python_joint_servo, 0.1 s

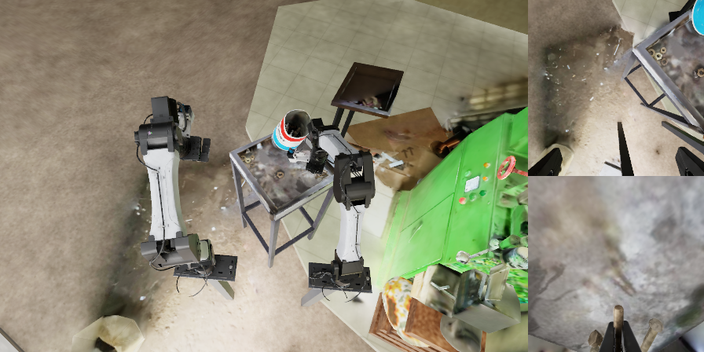R joints 13 124 93 -59 2 -62, 403 -141 21, 2 -2 -100, 96 -26 3, 6. L joints 13 76 97 -85 7 12, 268 271 302, 47 -1 -88, -1 -100 1, 95. Camera -191 20 988, 50 3 -87, 8 -100 1
right.servo_j([0.224, 2.156, 1.624, -1.023, 0.030, -1.082])
right.gripper.move(0.006)
left.servo_j([0.235, 1.323, 1.694, -1.476, 0.126, 0.207])
left.gripper.move(0.095)

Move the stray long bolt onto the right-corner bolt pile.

right.servo_j([0.211, 2.055, 1.638, -1.092, 0.030, -1.095])
right.gripper.move(0.002)
